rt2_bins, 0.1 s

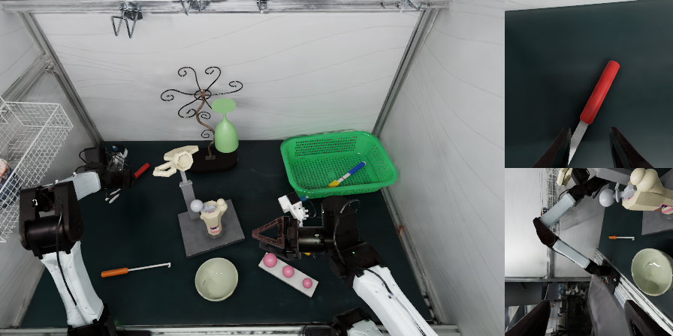R 175 -88 253, 12 97 -20, 15 -22 -96, 76. L 526 388 48, 66 -5 -75, -9 -100 0, 43. Camera -140 -65 878, 65 0 -76, -1 -100 0

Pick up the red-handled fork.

0 128 128 128 128 128 128 48 132 127 126 128 126 126 133
